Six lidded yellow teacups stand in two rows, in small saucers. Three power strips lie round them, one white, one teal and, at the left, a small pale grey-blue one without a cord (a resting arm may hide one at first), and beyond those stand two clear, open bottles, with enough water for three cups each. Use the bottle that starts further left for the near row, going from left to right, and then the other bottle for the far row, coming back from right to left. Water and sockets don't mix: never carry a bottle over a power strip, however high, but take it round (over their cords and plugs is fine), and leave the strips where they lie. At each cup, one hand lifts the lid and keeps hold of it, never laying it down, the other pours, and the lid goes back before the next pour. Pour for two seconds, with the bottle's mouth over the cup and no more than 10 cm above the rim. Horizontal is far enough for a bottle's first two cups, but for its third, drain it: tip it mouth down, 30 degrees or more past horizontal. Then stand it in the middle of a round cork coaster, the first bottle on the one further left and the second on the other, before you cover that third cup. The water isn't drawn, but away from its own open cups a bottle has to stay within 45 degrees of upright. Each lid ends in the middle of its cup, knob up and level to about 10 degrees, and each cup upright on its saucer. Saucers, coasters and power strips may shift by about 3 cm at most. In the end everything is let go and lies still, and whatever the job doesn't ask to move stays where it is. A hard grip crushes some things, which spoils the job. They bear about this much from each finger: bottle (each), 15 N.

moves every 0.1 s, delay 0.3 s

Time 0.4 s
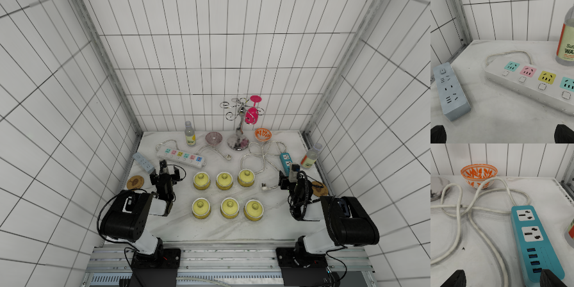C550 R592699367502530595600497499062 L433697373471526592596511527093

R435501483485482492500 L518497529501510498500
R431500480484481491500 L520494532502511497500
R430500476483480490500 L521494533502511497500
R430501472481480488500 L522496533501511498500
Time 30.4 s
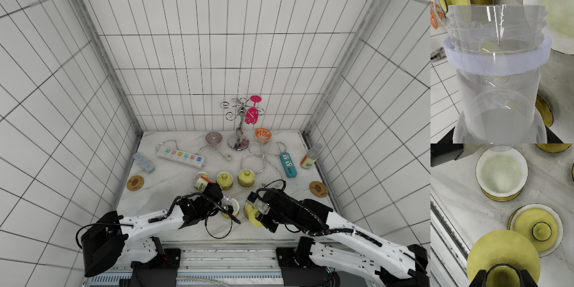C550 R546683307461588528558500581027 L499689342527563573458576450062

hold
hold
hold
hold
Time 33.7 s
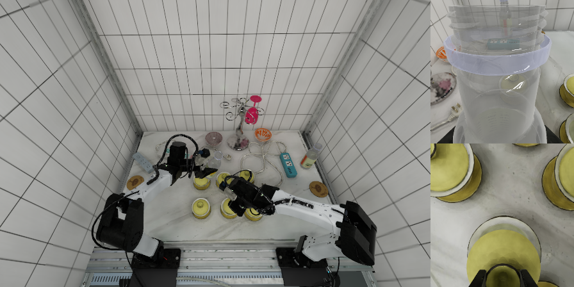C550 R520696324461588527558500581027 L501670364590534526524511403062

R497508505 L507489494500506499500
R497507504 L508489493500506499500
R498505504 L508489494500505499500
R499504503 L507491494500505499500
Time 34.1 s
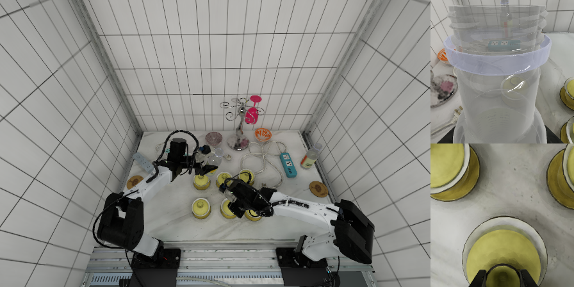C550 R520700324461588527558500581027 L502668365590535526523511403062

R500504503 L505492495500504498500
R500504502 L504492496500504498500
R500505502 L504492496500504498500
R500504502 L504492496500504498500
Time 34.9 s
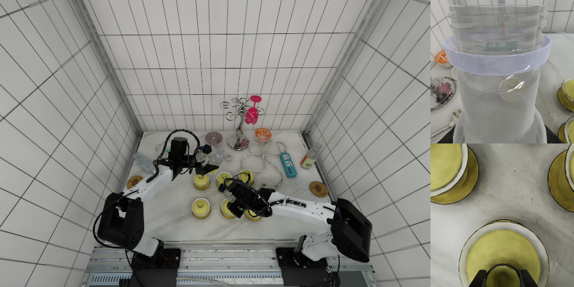C550 R519701325460588528558500581027 L503666364591535524521511403062

hold
hold
hold
hold
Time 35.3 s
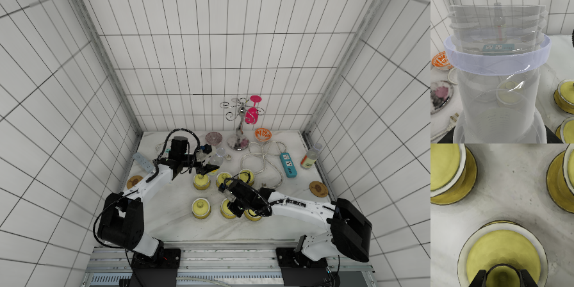C550 R519701325460587528558500581027 L504665363592534521519511402062

R500501499499500500519
R500501499499500500519
R500500499499500500512
hold
hold
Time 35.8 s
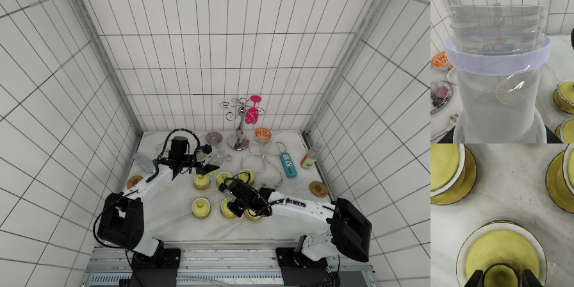C550 R519702325461588528558500581039 L504665363592534521519510402062

hold
R500494499500500500516
R500489499500501500517
R503479499500501500509
R503468501
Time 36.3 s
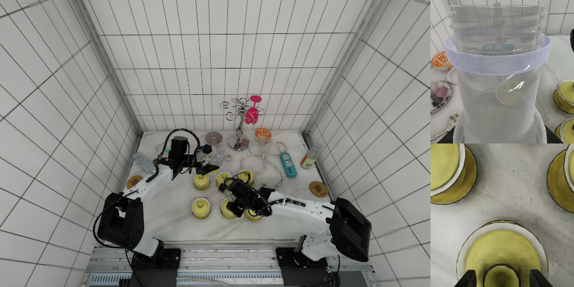C550 R519702325461588528558501581049 L504665363592534521519510402062

R511461501502504502500
R520461501502506502500
R534471498501509501500
R541479497500511500500
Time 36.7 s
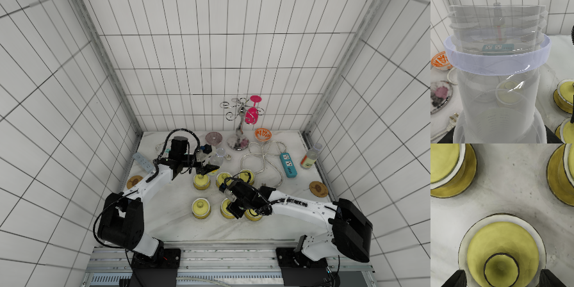C550 R521699324463589526558501581061 L504665363592534521519510402062

R546490495500512500500
R550500493499512499500
R547508493499511498500
R542510494499510498500
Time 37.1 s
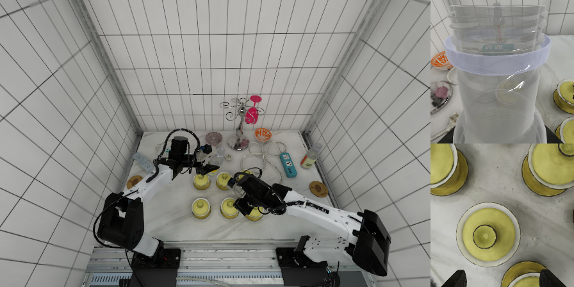C550 R529690325462587531564501577061 L504665363592534521519510402062

R530514496500508499500
R521518497500505499500
R510519499
R502517502502501501500
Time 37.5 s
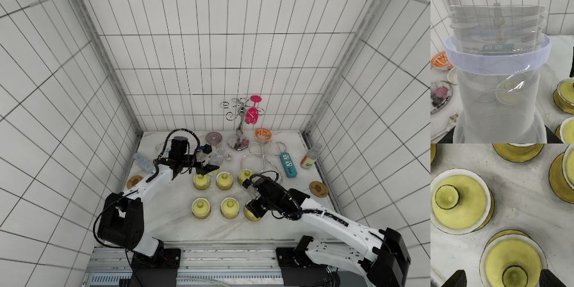C550 R543693323467588534573501569061 L504665363592534521519510402062

R498510505504501503492
R496506506504501503492
R496501507504501502500
R496497506504500502500
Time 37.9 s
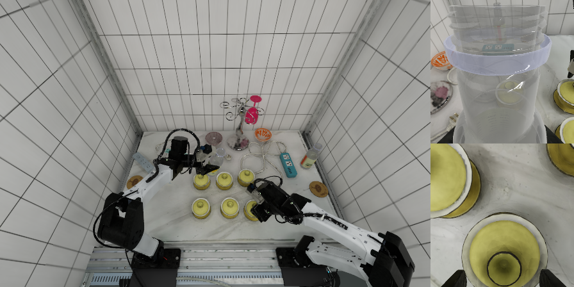C550 R548700321471590532575501566061 L504665363592534521519510402062

R497497505503500502500
R498497504
R499498503
R499498503
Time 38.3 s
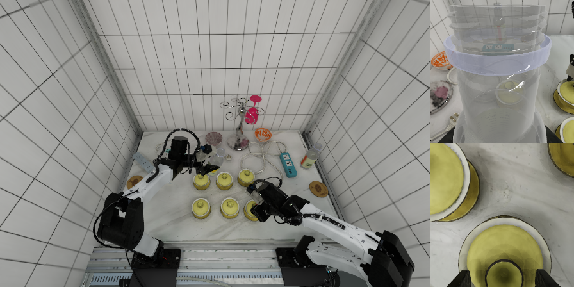C550 R548702321469589533575501566054 L504665363592534521519511402062

R499498502
R500498502
hold
hold
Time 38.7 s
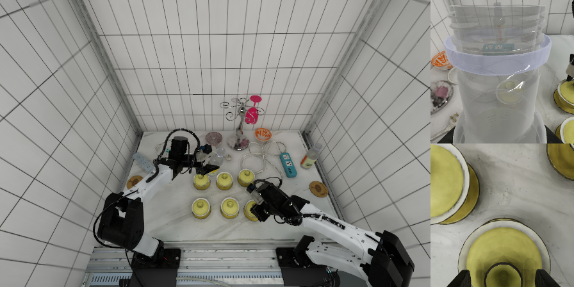C550 R547702322469589534575501566054 L504665363592534521519511402062

hold
hold
hold
hold
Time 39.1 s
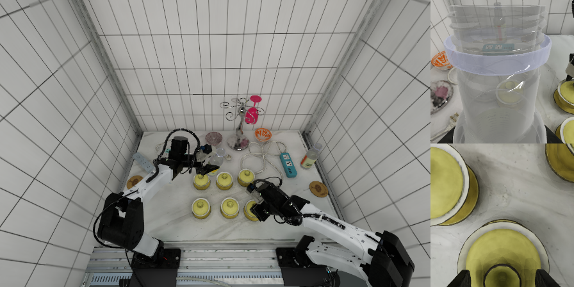C550 R547702322468588535575501566054 L504665363592534521519511402062

hold
R500500500500500500467 L503500499502502500500
R500500500500500500467 L505500497503503500500
R500500499500500500483 L511502493505505500500
R500500499500500500494 L515504490506507500500
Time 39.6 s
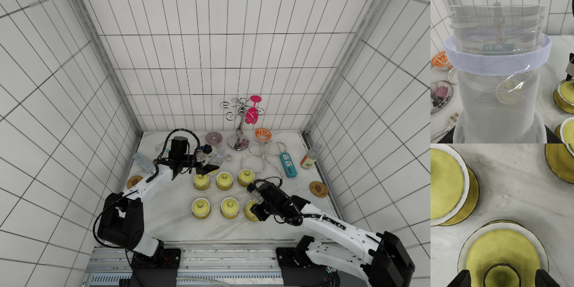C550 R547702322468588535575501566054 L504665363592534521519511402062

R500498499500500500494 L520507487508509501500
R500496498499500500494 L523508486509510501500
R499486498499500500504 L527511484510510502500
R499475499 L530516483510511503500
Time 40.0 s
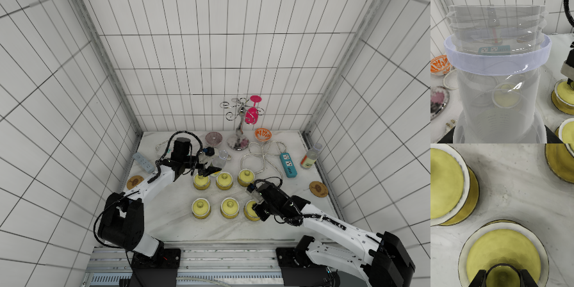C550 R547702322468588535575501566028 L508666360593533518514515402062

R508464502499503500500 L533522482510510504500
R517457505500506500500 L535526483510510505500
R540462508500512500500 L537533483509509507500
R556469507498515499500 L539536484510509508500
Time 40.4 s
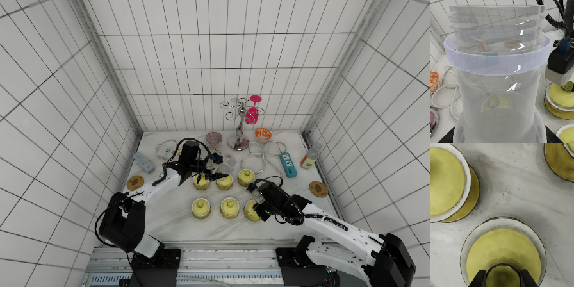C550 R548699322469588535575501566028 L517666353594533510501525403062

R567479507497516498500 L538536484509507508500
R565483505496515498500 L536534485509506508500
R548488503497509499500 L528527490507505506500
R532490501498504500500 L522522493505504505500
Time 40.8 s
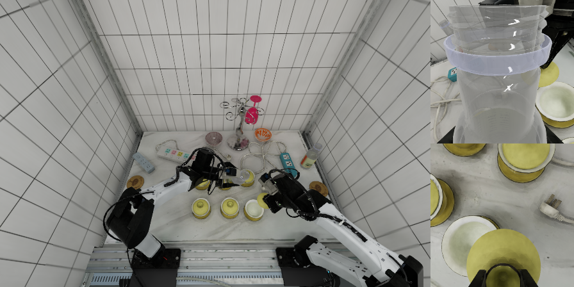C550 R561687327474587542586500552028 L530674345593538501487534407062

R512491499 L513515501503501503500
R501491499500496502500 L509508505
R495491500500496502500 L506503507
R495491500501497502500 L505503507
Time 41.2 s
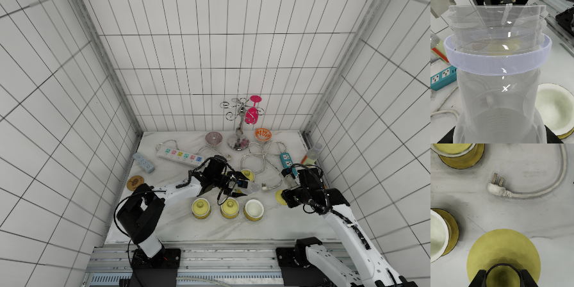C550 R579685329484589543593499536028 L538681338590543496478537410062

R496491501 L505503506
R496491501 L504504506
R497493501 L504503505
R498496501 L502501503
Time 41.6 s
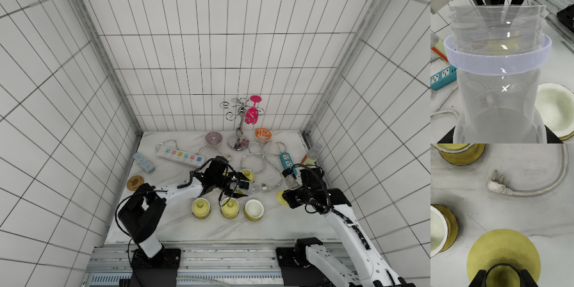C550 R580685329483589542593500538028 L539682339590544497478538410062

L501499502
hold
hold
hold
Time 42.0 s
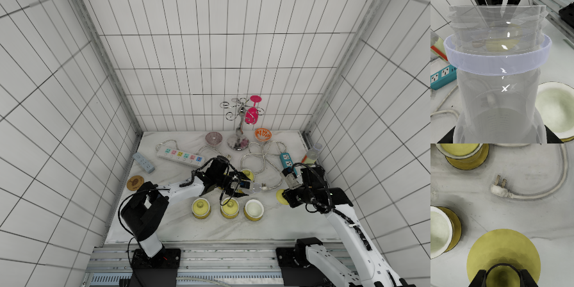C550 R579683329481588543592501539028 L540683340590544497478539410062

hold
L498508503507498506500
L495516506515496512500
L492519507526495520500
L487519508533494526500
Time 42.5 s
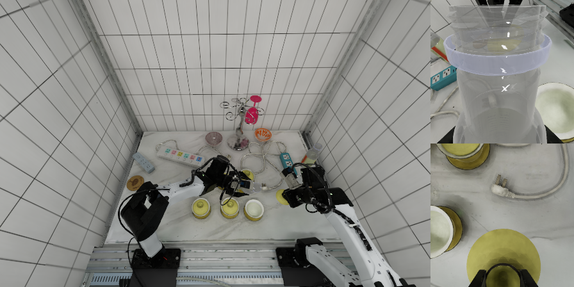C550 R579683329481588543592501539028 L540683340590544498478540411062

L484509511539494528500
L482497516544494529500
L482487519545495528500
L483484520544494527500
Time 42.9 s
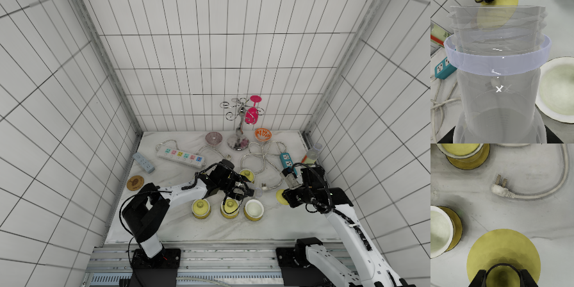C550 R579683329481588543592501539028 L539689341580558512472555421062

L483485517542494527500
L483485514540494527500
L486483511538495526500
L488481509536495525500
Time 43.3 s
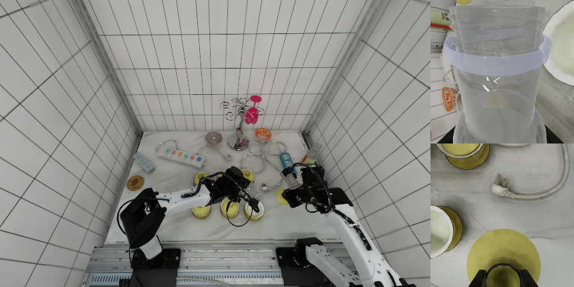C550 R579683329481588543592501539028 L538687344566566536458572445062

L490482507533495522500
L493484506531495520500
L495489504526495518500
L496493502523496517500
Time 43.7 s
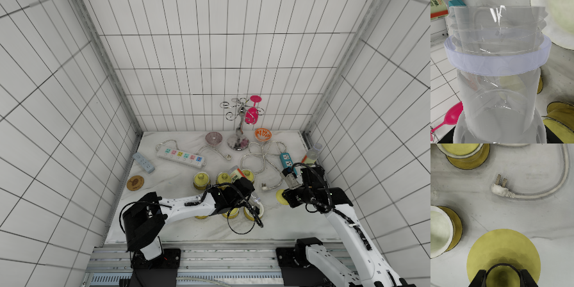C550 R579683329481588543592501539028 L537684344548562562436573476062

L496495501517496513500
L497494501513497509500
L496495502508497505500
L496497503505497502500
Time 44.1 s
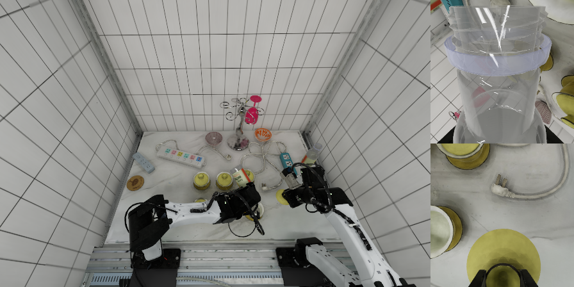C550 R579683329481588543592501539028 L538681342538553576424565493062

L496498502503497501500
L496499502502498500500
L496499501
L496500501
